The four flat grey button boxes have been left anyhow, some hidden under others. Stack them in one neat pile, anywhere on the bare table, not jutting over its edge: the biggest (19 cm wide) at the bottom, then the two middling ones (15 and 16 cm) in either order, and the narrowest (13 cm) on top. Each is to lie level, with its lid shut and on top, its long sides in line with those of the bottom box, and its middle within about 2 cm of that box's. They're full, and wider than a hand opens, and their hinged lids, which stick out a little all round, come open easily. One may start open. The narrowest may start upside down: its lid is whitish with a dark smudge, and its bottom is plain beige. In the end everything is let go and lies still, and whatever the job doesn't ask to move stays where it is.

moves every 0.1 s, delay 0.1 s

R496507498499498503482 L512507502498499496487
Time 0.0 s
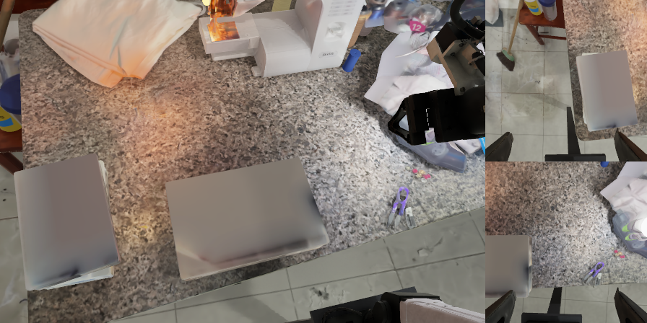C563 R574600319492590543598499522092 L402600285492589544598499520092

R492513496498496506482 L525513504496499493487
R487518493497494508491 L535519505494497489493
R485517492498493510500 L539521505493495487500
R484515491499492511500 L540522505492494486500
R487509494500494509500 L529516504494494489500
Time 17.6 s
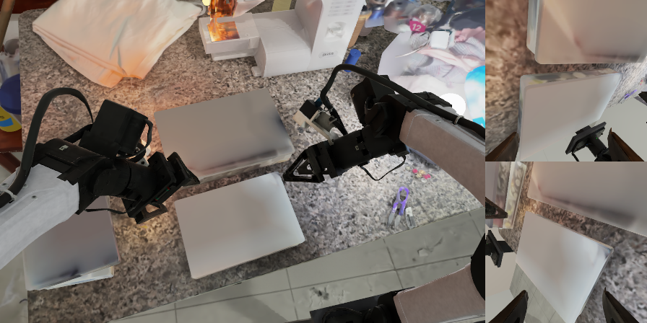C563 R536647317431572492559562551069 L483648306555582517569444547080

R517521481497503488500 L488519482498496509500
R517520485498503488500 L488517485499496508500
R517521488498503488500 L487517488499496508500
R517521490498503488500 L486518490499496508500
R517520491499502488500 L486519491499496508500
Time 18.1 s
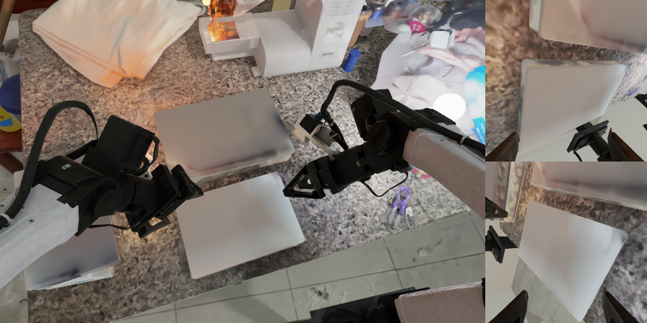C563 R536648310431572491559563550069 L485648301553583517569445547080

R517520492499502488500 L485519491499497508500
R517520492499503489500 L485518491499497508500
R517520493499503489500 L485517492499497507500
R517519495498503488500 L485518493499496507500
R516519498499503488500 L484518496499496507500
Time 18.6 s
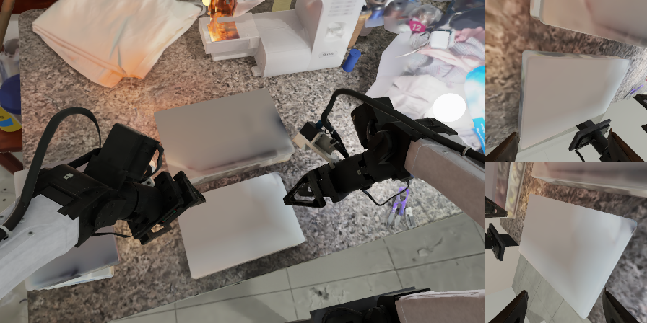C563 R536648306431572490559563550069 L486648298553583518570446547080

R517519500499503489500 L484518497499496507500
R517519500499503489500 L483518498499497507500
R517519500499503488500 L483518498499497507500
R517519500499503488500 L483518498499497507500
R517517501499502489500 L486515499499497506500
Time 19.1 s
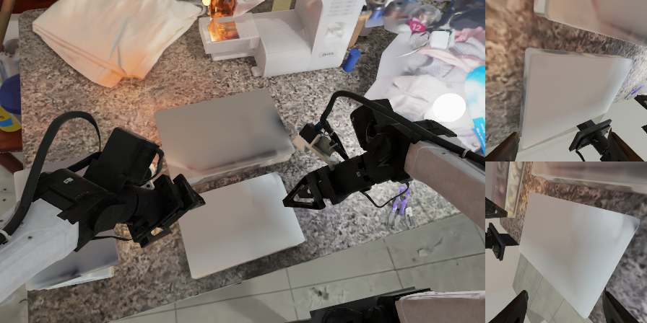C563 R536649306432573490560563549069 L486649297552584517570447548080

R514514502500502490500 L490509501500498504500
R512511502500501492500 L494505502
R509509502500501494500 L496503502
R506506502500501496500 L498501501
R503504500
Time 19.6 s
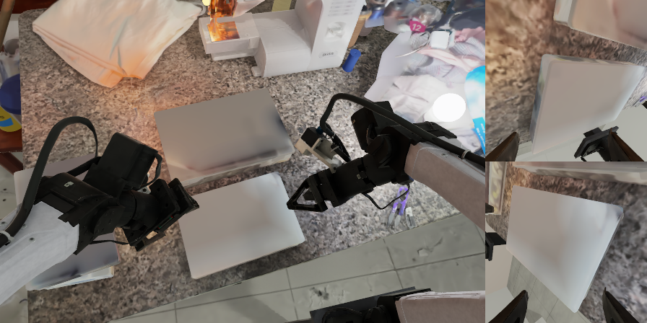C563 R539652306438578491565558549069 L483652296548586518571450550080

R501502500
hold
hold
hold
R499509500499500501500 L502509500499500501500
R498517500498499500500 L503518500
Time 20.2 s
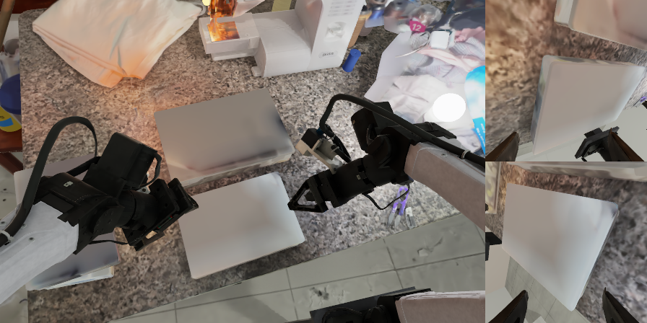C563 R540653306439579492566557549069 L483652297548586518571450549080

R497526496496499500500 L504530498497500502500
R496530495496499500500 L503541495494499503500
R495530493497500500500 L504546494494499503500
R495526493 L505542493495499502500
R494518493 L506532492495500502500
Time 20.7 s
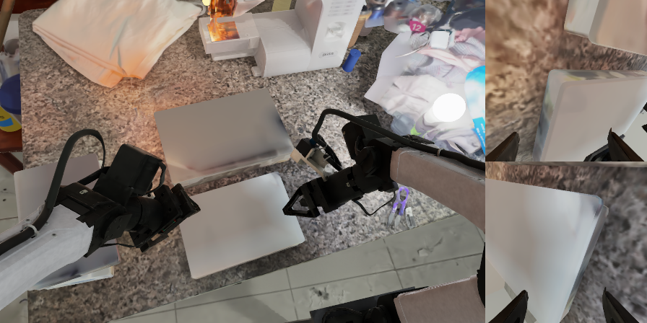C563 R540664307439579491567557547069 L484662298548586520571449549080

R493509494 L507520493495500502500
R492502495 L509511495497500501500
R491500495 L511506497
R490499495 L512505497
R489497495500499501500 L513503498
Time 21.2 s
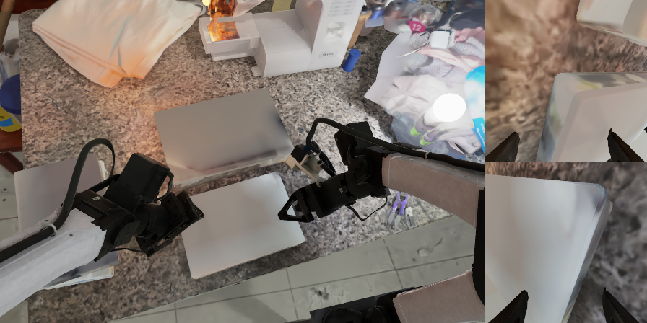C563 R538668306439579490567558546069 L486667297547586518572451549080

R489496494 L513500499499499500500
R490495494501498501500 L514498502
R490494494 L514496503500499499500
R490493495502499502500 L515494504
R490493496502499502500 L515492505501499498500
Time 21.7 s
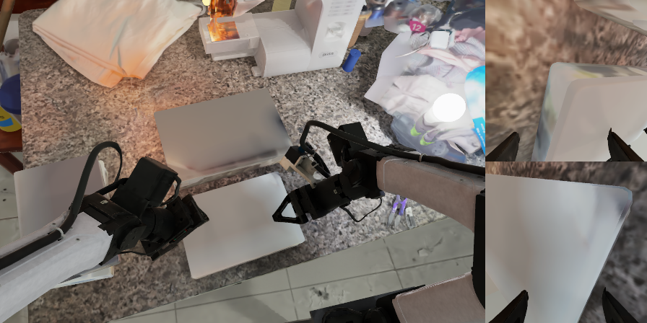C563 R535668304439578489567558547068 L488667295547587517572451549080

R491492496 L515492506
R492492497 L512493505
R494492498502499502500 L511494506
R495493499502499502500 L510494505
R495493499502498502500 L510494505
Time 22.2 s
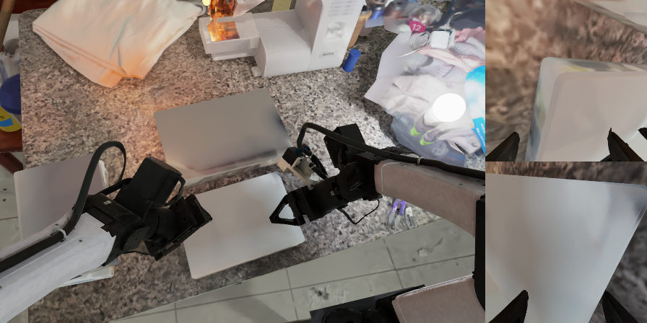C563 R534668304439578489567558546068 L489666295547586517572451550080

R495493499502498502500 L510494505
R495493499502498502500 L509495506
R495493499502498502500 L507497504
R495494499502499502500 L503501501
R496495499 L503501501
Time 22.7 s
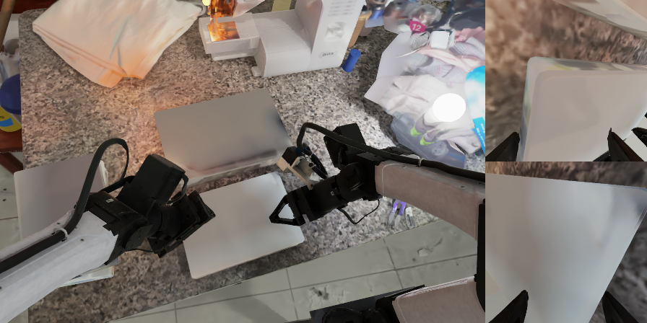C563 R533667304439579490567557548068 L491665296548586519571450549080

R496496499 L503501501
R496497499499499503500 L503500501
R496497499499499503500 L503499500
R496497499 L503499500
R496497499 L503499500
R496497499 L503499500
R494492500500499505495 L509488501502502495485
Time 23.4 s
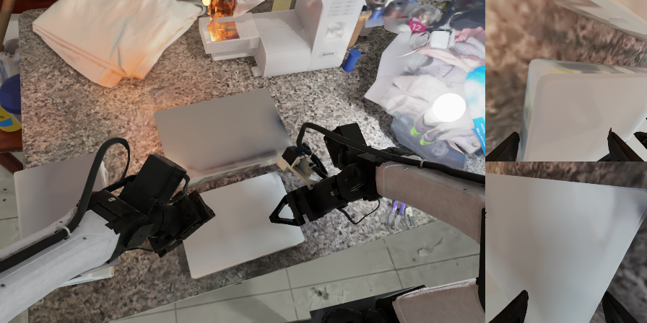C563 R533667304439579491567557548068 L491665297547586519571451550079

R492487502501498507495 L516477503504503491485
R488477503502497510500 L522461505506505487492
R484466503503496513500 L529444506508506483500
R483460504504496513500 L529439505507506483500
R483457507505497513500 L528434505508506483500
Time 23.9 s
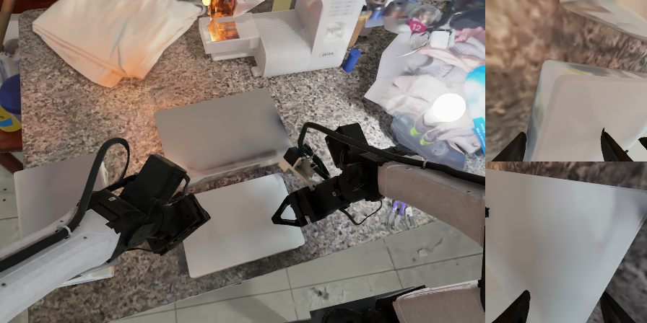C563 R534665303440580490568557547065 L490665297544588519572453551067

R483459506505496513500 L528434504508506483500
R483462505504496512500 L527436504508506483500
R483469504503496512500 L527442504508506483500
R483474504503496512500 L527447504508506483500
R484477503502496512500 L527451503507506483500
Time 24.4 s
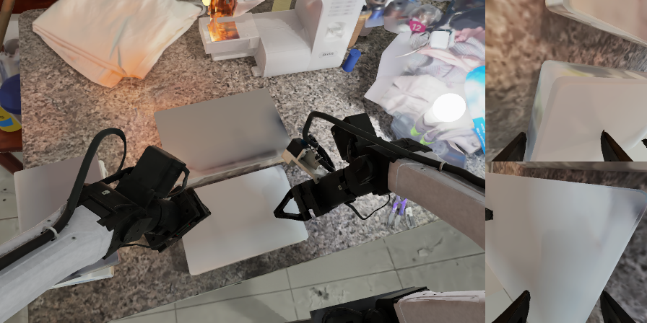C563 R534659304440579492567556548065 L490659297544588519572453551067

R484478502502496512500 L527451503507506483500
R484478503502496512500 L527451503507506483500
R484478503502496512500 L528451503507506483500
R484478502502496512500 L527451503507506483500
R484478503502496512500 L527451503507506483500
R484472502502496512500 L526445502507506483500
R484466502502496512500 L525440502507506484500
R483456503503496513500 L524428502507507483500
R483460504504496512500 L525433503508506482500
R482456505503496513500 L524428503508507481500
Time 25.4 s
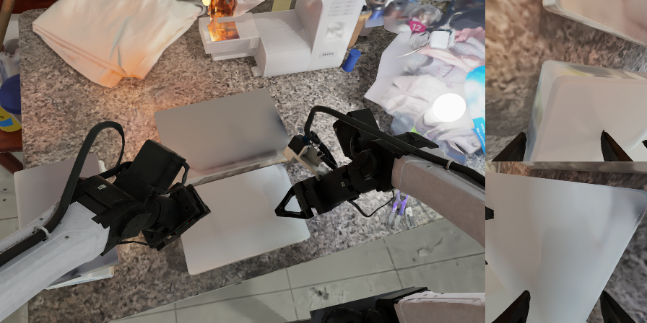C563 R534654303439579491567557547065 L490655297544588519572453552066

R478461511499495514500 L525438510505508482500
R474465518496495515500 L527445518502509482500
R472473531497495515500 L526452530503510481500
R472481535497495514500 L526461535503511481500
R473482526498494514500 L528464526503512481500
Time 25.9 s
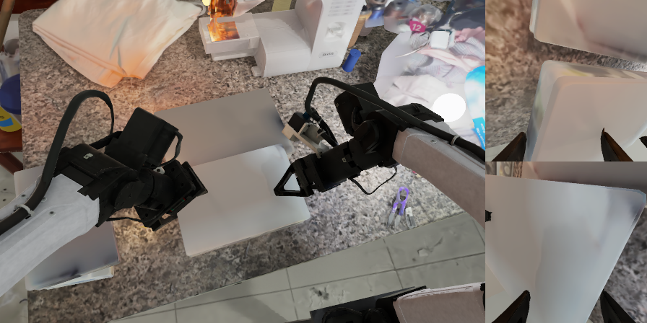C563 R532647312439578490567558546065 L488647305544588518571453553066

R472481527499494515500 L528462526504512481500
R470481530500494515500 L529462528504512480500
R471482526500494515500 L530463524504512480500
R470482526500494514500 L531464524504512480500
R469482529500494514500 L532463526503513481500
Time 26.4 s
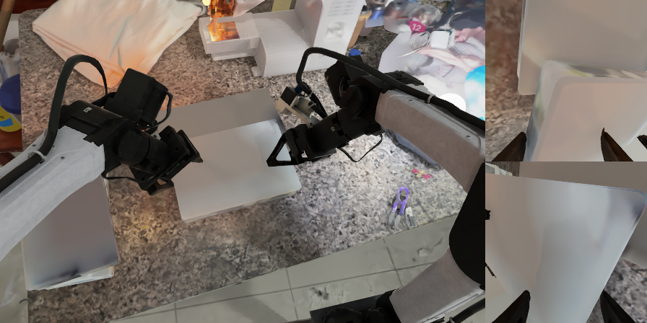C563 R529648326438578490567559545065 L485646319545587518571453552066

R469482525500494514500 L533464521503513481500
R468483526500493514500 L534465522504513480500
R467483528500493514500 L535465523503513480500
R468483524501493514500 L536465519503513480500
R467485523500493514500 L536467519503513480500
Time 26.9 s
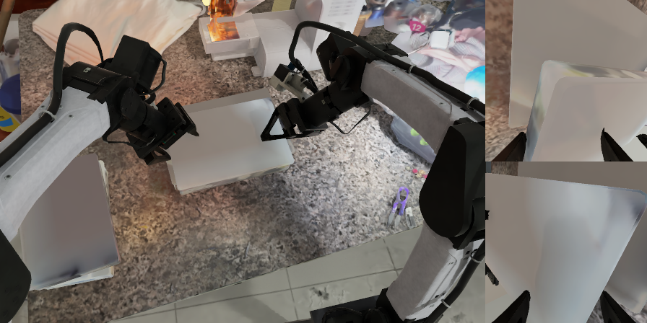C563 R527647340438578491567559545065 L482646334545587518572453551066

R465485525500493514500 L537467519503513480500
R466490525500493514500 L537472519504512480500
R467495520500493513500 L537477514503512480500
R473503506498494511500 L536477500502512482500
R478508497498494510500 L535475493503511482500
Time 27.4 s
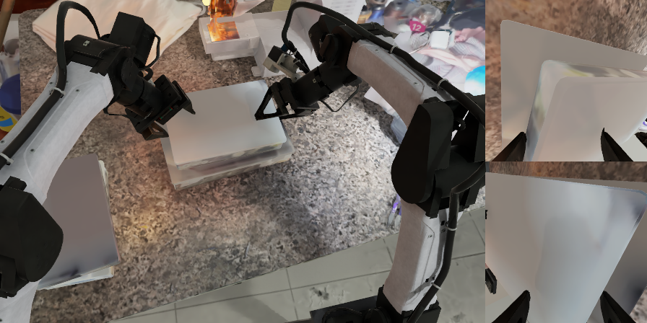C563 R524650352438578490567559545065 L480648346546587518572452550066

R478503493499494510500 L535471488503511483500
R482507493499495509500 L532472488503510484500
R484510491498495507500 L529475486503509485500
R484509491498495507500 L528475486502509485500
R484509491497495507500 L528475484501508486500
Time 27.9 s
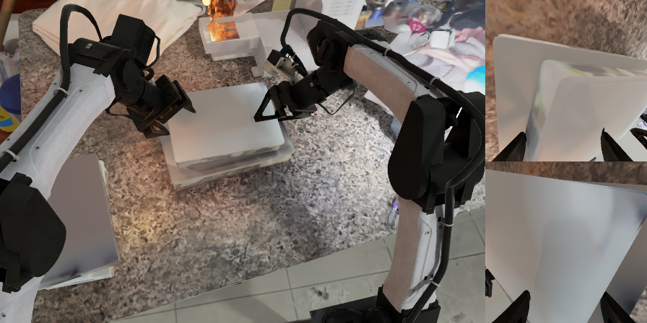C563 R525654354437578491567559545065 L480650348547586520572450548066

R483509491497495506500 L528472485502508486500
R484511490496495506500 L528475484501508486500
R484512489496495505500 L528474485501508486500
R485515488496495505500 L528473485501508486500
R485518488495495504500 L528474485501508487500
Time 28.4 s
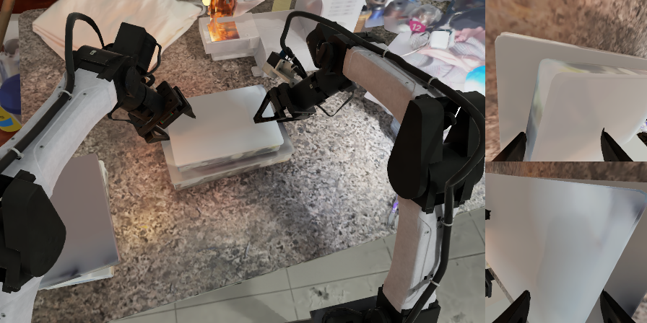C563 R524655354437577491566560545064 L480653348547586518572451549066

R486519487495495503500 L528476485501508487500
R486519487495495502500 L528476485501508487500
R486519487495495502500 L528476485501508487500
R486519487495495502500 L528476485501508487500
R486519487495495502500 L528475485501508487500
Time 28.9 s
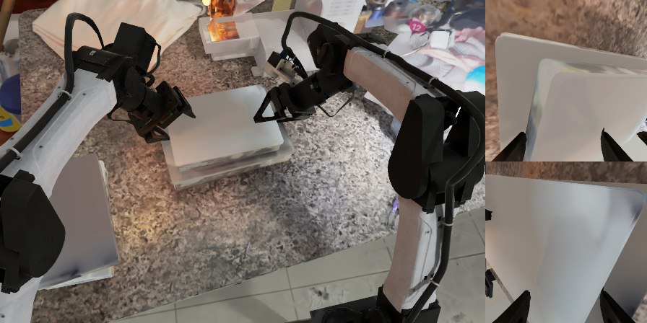C563 R524655354436576492566561545064 L480653348547586519572450549066

R486519487495495502500 L528476485501508487500
R486519487495495502500 L529476485501508487500
R486519487495495502500 L529476485500508487500
R486519487495495502500 L528476485500508487500
R490513491497496501500 L522477488501507489500
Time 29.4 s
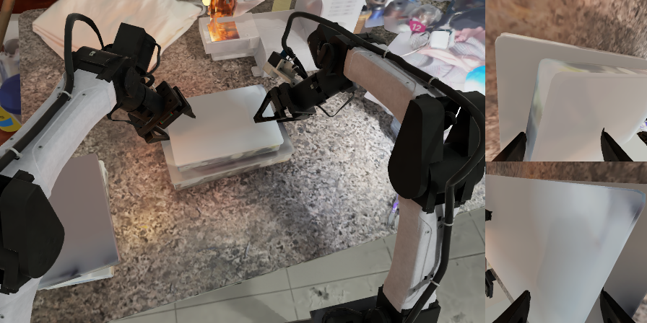C563 R524655354436576492566561545064 L480653348547586519572450549066

R495507495500497499500 L516478491501505491500
R505505501502499495500 L505482495501503495500
R515503507504501492500 L493486499501500498500
R524507511504501490500 L485486494500500499500
R534511515503501489500 L477485490
R534489513504501489500 L476472487499501499500
R532469512505501489500 L473457487499501500500
R517468503506504490500 L475456493502504500500
R503472497508507492500 L477459500507507499500
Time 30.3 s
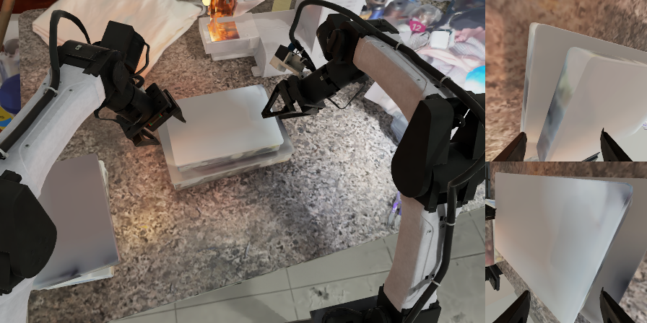C563 R528647353437577489567561544064 L474650344546588513573454552066

R499478491506509492500 L477473497507508500500
R491484481501511492500 L475483495505509500500
R488492479499513492500 L474485493505510500500
R488497478498516491500 L474485493505511500500
R487498478498517491500 L474485493506512500500
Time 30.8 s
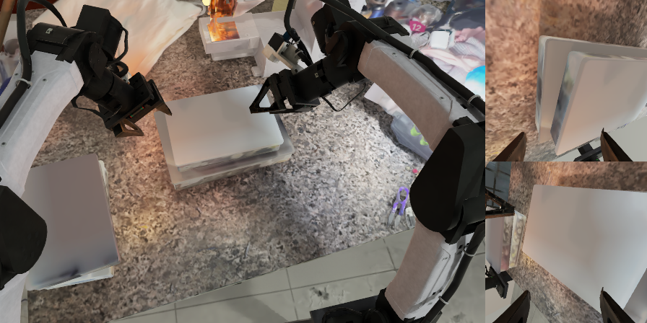C563 R519636346434575498567559544064 L467645344546588513577453543066

R487498479498519492500 L475485493507512499500
R488499480498520492500 L476485493507512499500
R488501482497520492500 L476485490506512499500
R488502484498521492500 L476486488505512499500
R487503485499521492500 L476486488506512499500
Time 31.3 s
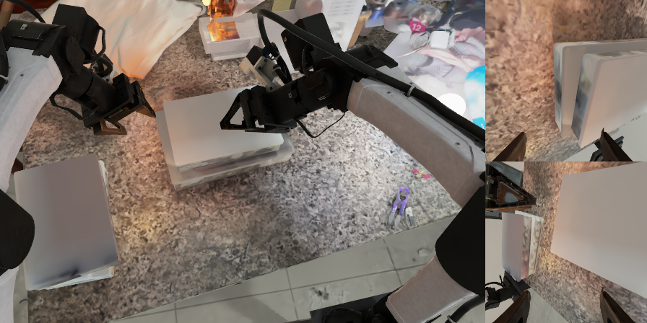C563 R505631332433574504570562536064 L459645343546588511583453530066

R487504485499522492500 L476486487506512499500
R487504487500523493500 L476486485505512499500
R488505490500524493500 L476486485505511499500
R488506491500524493500 L477486485505511498500
R487507493501524494500 L477486484505512498500
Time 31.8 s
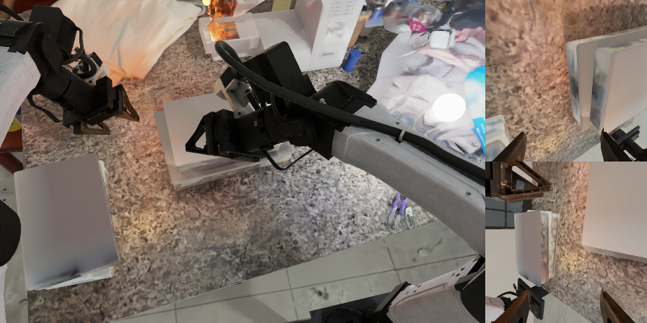C563 R491628318433574509573564525064 L451645341547588510586452517066

R487507494502525494500 L478486484505512498500
R487507495503525495500 L479486484506512497500
R487507496504526495500 L479486484506511497500
R487507497504526495500 L479485483506511497500
R487507498504526496500 L480485483506511497500
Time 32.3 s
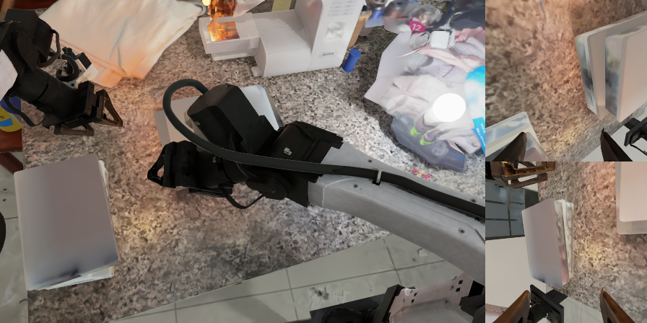C563 R478628303434574514575565514064 L444645339548587508587451503066

R485508500505525497500 L482486483506511497500
R483510501505525497500 L483486484505511497500
R482514501504524496500 L483486484505511497500
R480514502504524496500 L483486486506511497500
R476508503506523499500 L483486488507510496500
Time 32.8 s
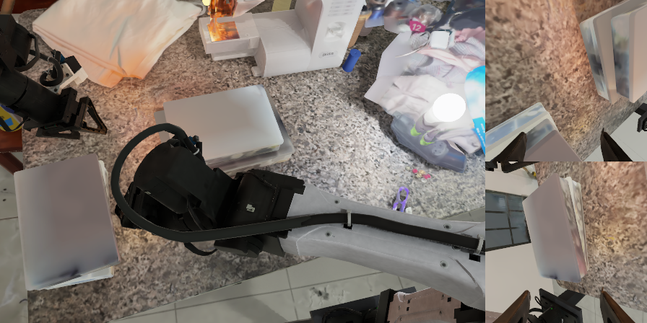C563 R467631289437575519577564502064 L437645335550586505586451491066

R475505502507523500500 L484487487507510496500
R475506502506523500500 L485487487507510496500
R475507502506523500500 L486487485506510496500
R476509502506522500500 L486487484506510496500
R477511502507522500500 L486487484506509496500
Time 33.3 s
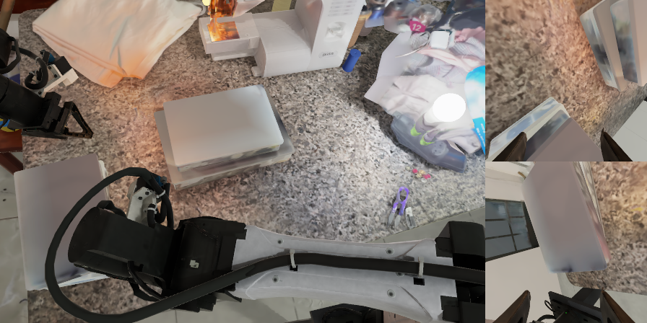C563 R454634276439576523576564491064 L432645333552585505584450477066

R478511503507521500500 L487488484506509496500
R485508511508519500500 L491487485505507496500
R488506515508518500500 L493485486505506496500
R490505517508518500500 L494484486504505496500
R489505516508516500500 L494485486503504496500
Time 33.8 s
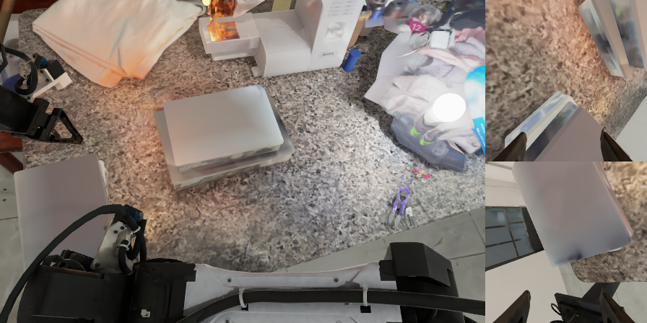C563 R446638267441576527575564482064 L428645331553585504581451467066

R491507515509515499500 L494485487503503496500
R493506518509514499500 L494486488503503496500
R494505520509514499500 L495486488503502496500
R495504521510513500500 L496486488502502497500
R495504520510513500500 L496486488502502497500
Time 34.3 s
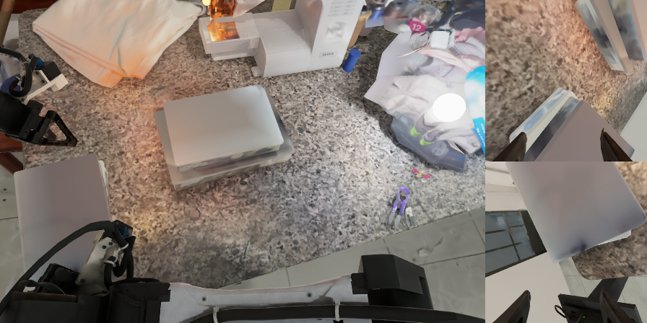C563 R442640263443577528574563477064 L426645330554584504579451463066

R495504520510512499500 L496486489502501497500
R495503520510512499500 L495486489502501497500
R497503522510511499500 L496486489502500497500
R499502524510511500500 L497486490502500497500
R500502525510511499500 L498486490501500497500
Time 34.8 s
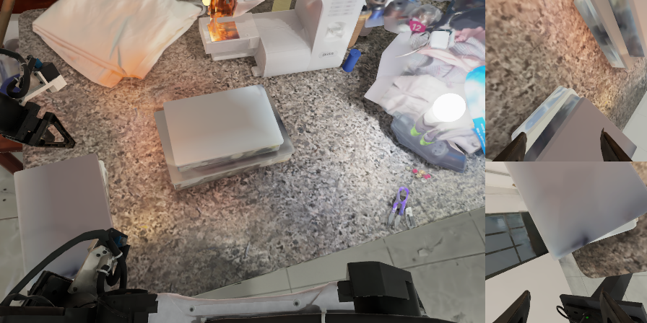C563 R440641261443577529573563475064 L425645330554584503578451461066

R500502526510510499500 L498486490501500497500
R500502525510510499500 L498487493502500497500
R501502525510510499500 L499492496
R502501524510509499500 L501498497
R502499521509508500500 L501502498
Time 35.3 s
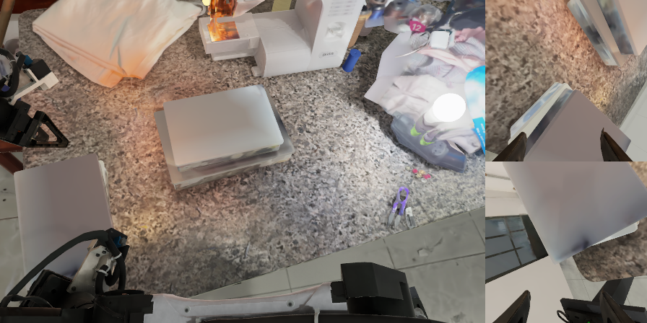C563 R440643262444577532573563475064 L424641328556582505577450460066

R502496517507506500500 L501502499
R502496513506505500500
R501497509504503500500
R502499506502502500500
R501501504
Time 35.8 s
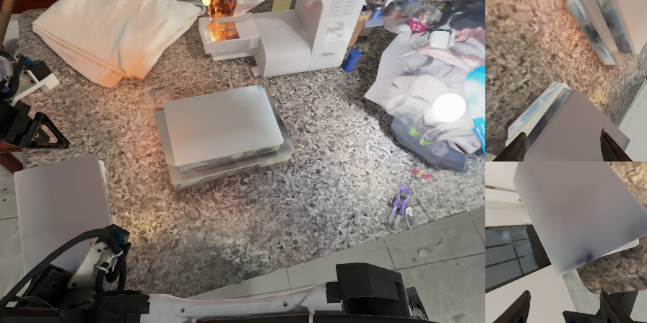C563 R440642266446574540572565475064 L425641327557582505576449460066

R501501502
hold
R501502499
R500502499
R501502499
R501502499
R501502499
R501502499
R501502499
R501502499
R501502499
R501502499
hold
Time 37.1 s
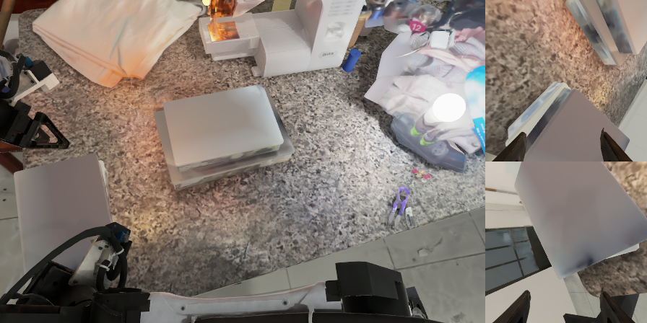C563 R440642267446574541571566475064 L425641327557582505576449460066

hold
hold
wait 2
R502510502500500499491 L501506499
R503520504500499497491 L502512499
R501527505500499497500 L503520496
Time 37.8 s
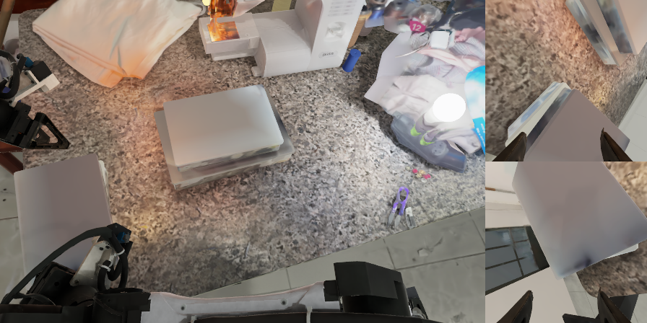C563 R440644267446574540571565475057 L425643327557582504576449460066

R496529504 L502522495
R494536502501499497500 L503520494
R494540501501499496500 L503514494
R496535502501499496500 L503508495
R494519503501499497500 L503501495
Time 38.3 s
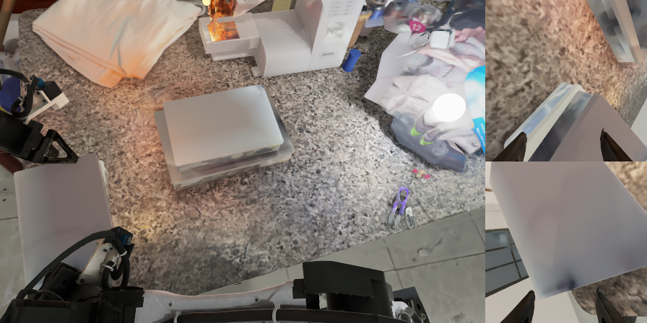C563 R438655269447574540571565474055 L425654326558582503576448461066

R491505503501498499500 L504497494
R490498504 L504494494
R489498506 L505494493
R490497508 L504495494
R491495509502499501500 L504497494501499500500
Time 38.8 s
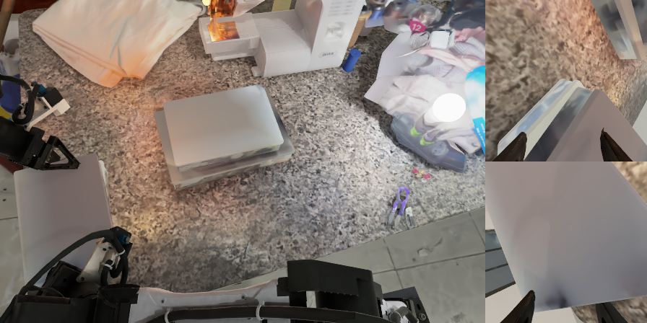C563 R436658270447575540572564474055 L426655323557582503576448462066

R492493509 L504497494
R491492508502500501500 L504497494
R490491508 L504497494500500500500
R490489510503500502500 L505498493
R491489510503500502500 L504498494
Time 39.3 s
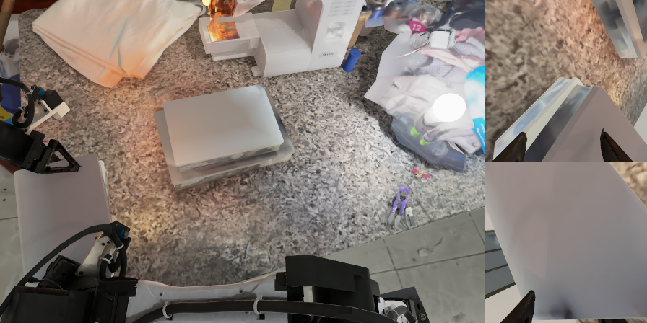C563 R436658272448576540572564474055 L426655322557582505577449461066

R491490510503501502500 L504498494
R491489510503501502500 L504498494
R491489510503501502500 L504498494
R491490510503501503500 L504498494
R491490510504501503500 L504498494
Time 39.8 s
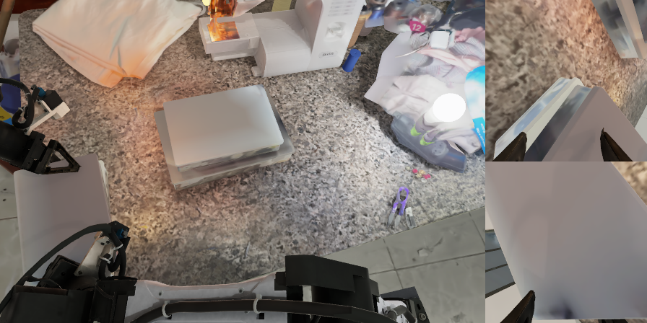C563 R436658271448576539573563474055 L426655322557582505577449461066

R493490510504501503500 L505498495
R493490511504501503500 L505498495
R495489509502501501500 L501498495498500500500
R498488507500501500500 L499499496499499501500
R498488506 L498499496
